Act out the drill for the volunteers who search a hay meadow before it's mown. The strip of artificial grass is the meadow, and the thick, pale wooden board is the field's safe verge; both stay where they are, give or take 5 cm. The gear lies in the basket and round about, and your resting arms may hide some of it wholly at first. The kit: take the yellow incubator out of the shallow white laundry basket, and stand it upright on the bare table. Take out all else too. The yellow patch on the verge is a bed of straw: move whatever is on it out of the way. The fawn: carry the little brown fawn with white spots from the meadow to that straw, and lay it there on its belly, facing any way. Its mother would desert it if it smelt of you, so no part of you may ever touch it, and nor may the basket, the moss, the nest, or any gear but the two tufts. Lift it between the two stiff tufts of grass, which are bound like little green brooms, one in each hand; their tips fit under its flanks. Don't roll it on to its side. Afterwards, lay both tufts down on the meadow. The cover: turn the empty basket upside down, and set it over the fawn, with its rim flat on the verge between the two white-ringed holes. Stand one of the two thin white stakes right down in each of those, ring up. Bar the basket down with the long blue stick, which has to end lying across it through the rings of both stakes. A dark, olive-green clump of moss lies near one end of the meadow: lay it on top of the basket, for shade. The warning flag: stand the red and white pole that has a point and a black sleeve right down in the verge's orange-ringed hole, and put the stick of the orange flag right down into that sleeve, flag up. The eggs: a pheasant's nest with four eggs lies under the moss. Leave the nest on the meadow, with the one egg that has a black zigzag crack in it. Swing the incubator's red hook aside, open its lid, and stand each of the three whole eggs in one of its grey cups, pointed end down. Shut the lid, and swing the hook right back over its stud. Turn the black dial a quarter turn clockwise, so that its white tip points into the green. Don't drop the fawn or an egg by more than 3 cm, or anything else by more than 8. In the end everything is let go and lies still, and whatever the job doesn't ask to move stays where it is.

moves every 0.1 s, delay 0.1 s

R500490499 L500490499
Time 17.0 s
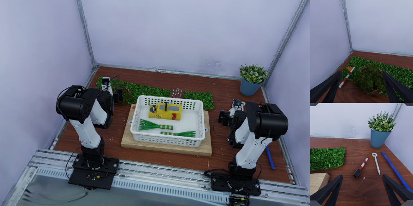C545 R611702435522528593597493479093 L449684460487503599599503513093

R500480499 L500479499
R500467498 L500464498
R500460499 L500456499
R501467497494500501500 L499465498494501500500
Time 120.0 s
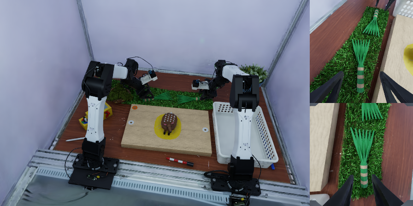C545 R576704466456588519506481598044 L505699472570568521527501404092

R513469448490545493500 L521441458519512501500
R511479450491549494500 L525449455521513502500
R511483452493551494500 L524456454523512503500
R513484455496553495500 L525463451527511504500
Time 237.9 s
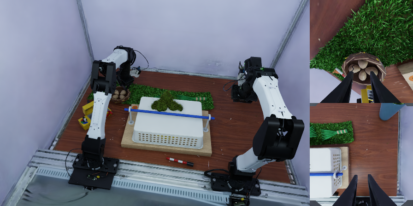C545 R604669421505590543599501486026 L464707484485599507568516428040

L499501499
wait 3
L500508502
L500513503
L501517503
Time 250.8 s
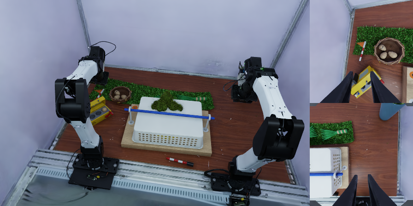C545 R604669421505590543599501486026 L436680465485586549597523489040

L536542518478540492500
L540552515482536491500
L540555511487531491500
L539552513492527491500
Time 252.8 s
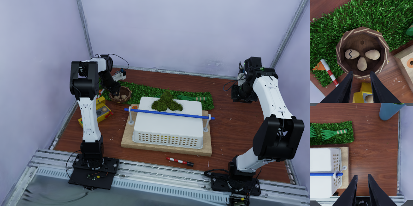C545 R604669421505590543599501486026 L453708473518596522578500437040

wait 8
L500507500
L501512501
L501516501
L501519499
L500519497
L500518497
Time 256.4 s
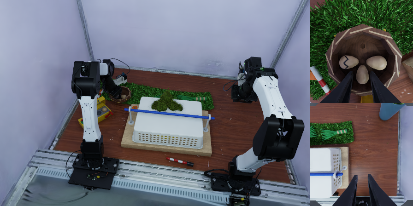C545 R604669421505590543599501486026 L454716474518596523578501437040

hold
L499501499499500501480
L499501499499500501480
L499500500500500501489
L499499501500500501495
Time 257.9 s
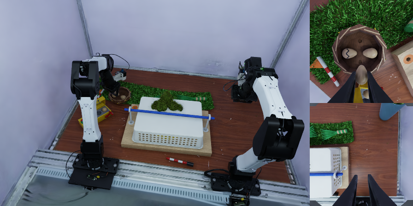C545 R604669421505590543599501486026 L453703468516597516578497437027

L490436464508506504500
L487444459507511510500
L485458459507518517500
L485468461506523522500
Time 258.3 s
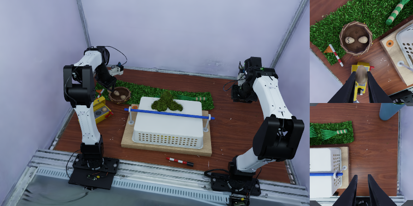C545 R604669421505590543599501486026 L450686456510598519574506433027

L485479467504526526500
L486483471504527527500
L484485474503527528500
L483485475502527528500
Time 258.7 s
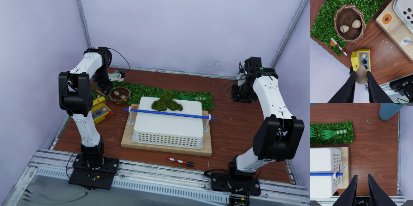C545 R604669421505590543599501486026 L446684445490598517551520416027

L482483477501527528500
L482484477499527529500
L482484476497526529500
L482484475496525529500
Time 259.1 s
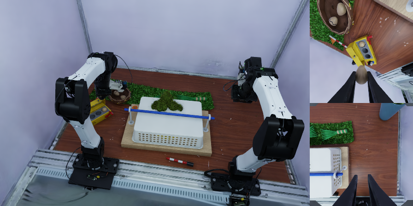C545 R604669421505590543599501486026 L443682437468593519520526405027

L481484474494524528500
L481484474492523528500
L481489476490522528500
L481494478489521529500
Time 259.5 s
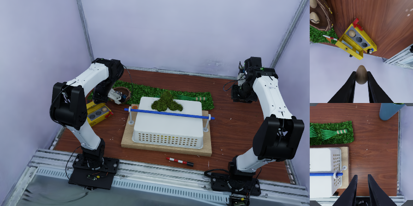C545 R604669421505590543599501486026 L439680428449584519490516402027

L481508481489517525500
L481517484491514521500
L486529499496509513500
L494536516502506507500
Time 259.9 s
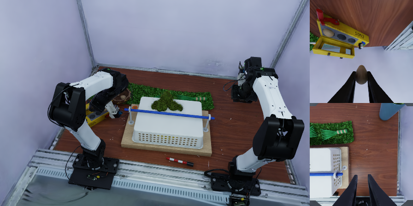C545 R604669421505590543599501486026 L433688420433573514474495403027

L499534526507504502500
L500531529508503500500
L498523525509502498500
L497517523508502498500
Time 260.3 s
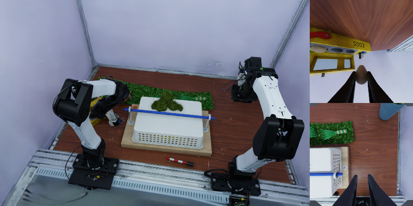C545 R604669421505590543599501486026 L432700425431571516472494404027

L497514519507502499500
L496512517506502499500
L498506513505502500500
L499500511505502500500
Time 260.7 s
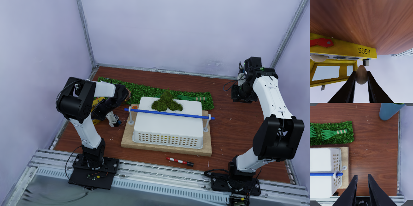C545 R604669421505590543599501486026 L431706428432571517472496404027

L500496509505502500500
L500496507504501500500
L499496506503501500500
L499496505503501500500
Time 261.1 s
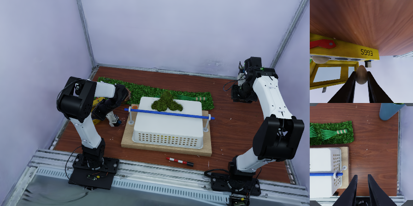C545 R604669421505590543599501486026 L431706429432571519471498404027

L499496504
L499496503
L499496502
L500497501
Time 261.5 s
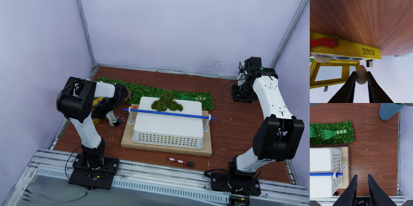C545 R604669421505590543599501486026 L431705430432571521470499405027

hold
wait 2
L497502502
L494504505
L491506508
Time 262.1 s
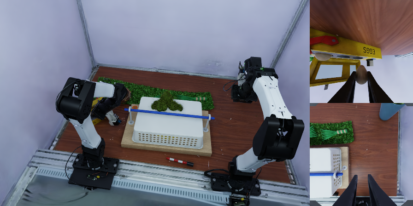C545 R604669421505590543599501486026 L430705430432571521471500404027

L491507509
L492509510
L494511509
L496510507
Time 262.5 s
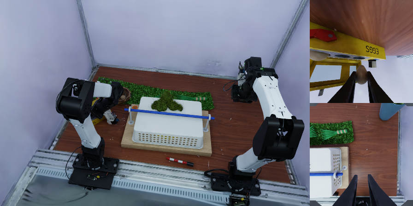C545 R604669421505590543599501486026 L427706433432570521471501404027

L498511506
L498511505
L498511504
L498512503
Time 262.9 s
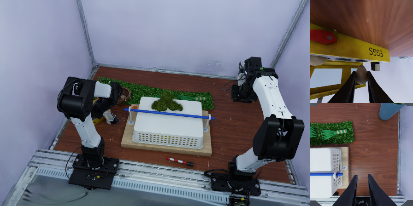C545 R604669421505590543599501486026 L426708434432570522470501404027

L499513503
L500512502
L500509501
L500506501
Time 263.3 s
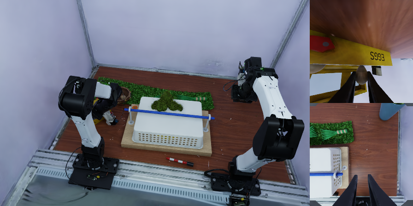C545 R604669421505590543599501486026 L426710435432570522470501405027

L500505500
L500506499
L500506499
L500505499
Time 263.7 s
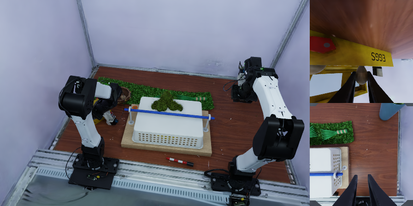C545 R604669421505590543599501486026 L426711435432570522470501405027

L500503500
hold
hold
hold
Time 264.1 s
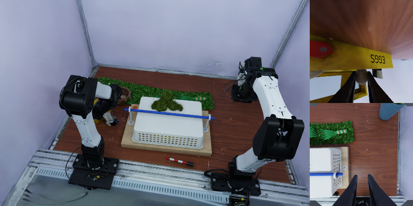C545 R604669421505590543599501486026 L426711435432570521470500405027

L501501500500501500514
L501500500500501500508
hold
hold
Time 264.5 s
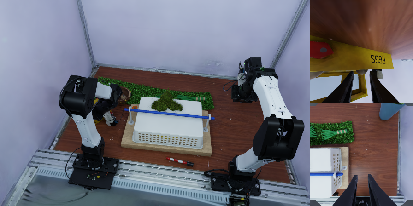C545 R604669421505590543599501486026 L426712435432570521470500405035

hold
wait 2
L507492495
L513483491
L519469484499501498506
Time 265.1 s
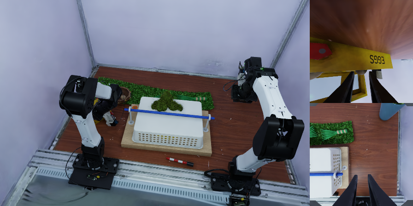C545 R604669421505590543599501486026 L427711433432570521468498405035

L522456481499502497506
L520444491494505487500
L517440500487508479500
L522455523484504470500
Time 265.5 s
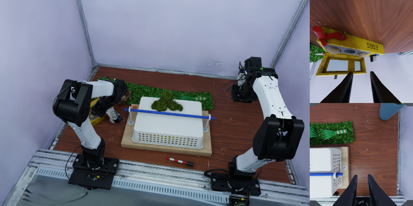C545 R604669421505590543599501486026 L434695434440576525463502407040

L531475540482502466500
L543503548477503467500
L551520549474504469500
L554528544474506474500
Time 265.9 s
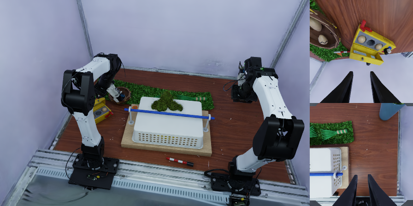C545 R604669421505590543599501486026 L443690453465593512462498407040

L554529542476507478500
L552533537479507481500
L550535534482506483500
L543530523485505486500
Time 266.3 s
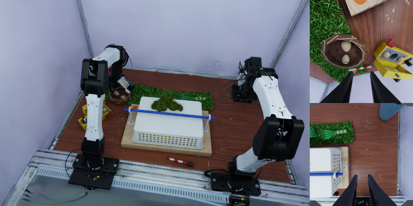C545 R604669421505590543599501486026 L457701472482598497456489411040

L534523514488503488500
L521511500491502492500
L513502493493501494500
L508499489494501496500
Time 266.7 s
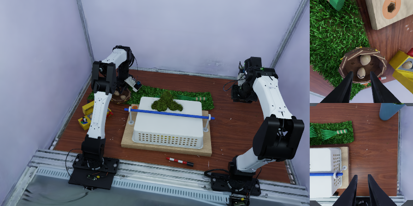C545 R604669421505590543599501486026 L463708477489599491453487413040

L508499492495501496500
L507499494496500497500
L507499494496500497500
L506501495497500498500
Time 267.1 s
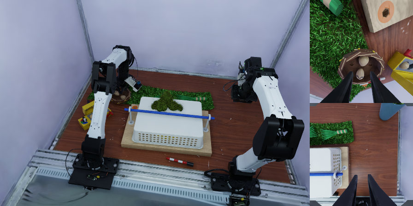C545 R604669421505590543599501486026 L464707476491599489452486413040

L504503495497500498500
L502503497
L500502498
hold
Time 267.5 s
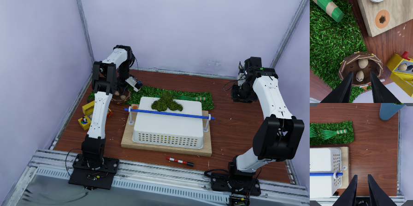C545 R604669421505590543599501486026 L466707475493599487452485414040

hold
hold
L498508498
L498514496
L498515497
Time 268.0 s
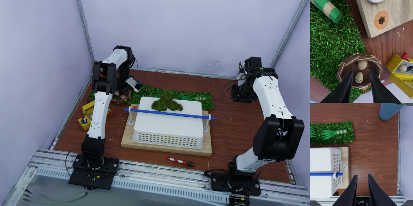C545 R604669421505590543599501486026 L465711473492598483452481414040

L499508503504500500500
L500502508506500499500
L499500507506500499500
L499499506506500499500
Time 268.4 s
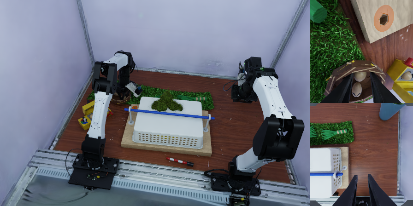C545 R604669421505590543599501486026 L465716472492598481452480415040

L499496506506500499500
L500494506506500499500
L500496506506500499500
L499497505505500499500
